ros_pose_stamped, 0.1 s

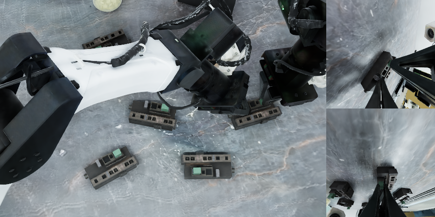R 282 -204 48, -7 21 -98, -96 -26 1, 11. L 264 -160 35, -14 -67 -73, -28 -68 68, 0. Camera -5 -1 701, 37 -1 -93, 0 -100 1
right_pose: {position: {x: 0.2822, y: -0.2042, z: 0.0478}, orientation: {x: -0.790, y: 0.604, z: 0.090, w: 0.063}}
right_gripper: {position: 0.0105}
left_pose: {position: {x: 0.2636, y: -0.1602, z: 0.0353}, orientation: {x: 0.915, y: -0.158, z: -0.011, w: 0.370}}
left_gripper: {position: 0.0000}

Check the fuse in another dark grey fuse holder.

right_pose: {position: {x: 0.2825, y: -0.2040, z: 0.0667}, orientation: {x: -0.790, y: 0.603, z: 0.089, w: 0.066}}
right_gripper: {position: 0.0000}
left_pose: {position: {x: 0.2563, y: -0.1461, z: 0.0100}, orientation: {x: 0.930, y: -0.147, z: -0.032, w: 0.336}}
